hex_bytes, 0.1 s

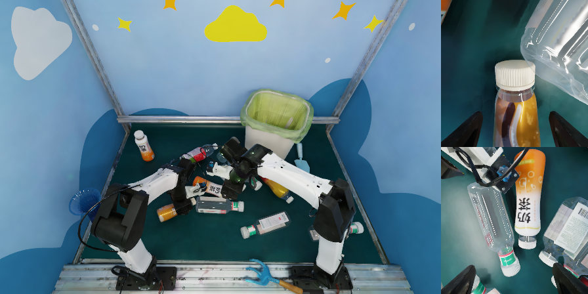R 39 718 392, -30 95 9, 32 1 95, 80. L -151 835 367, 0 100 -1, 47 -1 -88, 71. Camera 862, 1 77 64, 100 -1 0

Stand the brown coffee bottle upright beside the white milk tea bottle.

8017FF8098008008001ED800800800800800800362
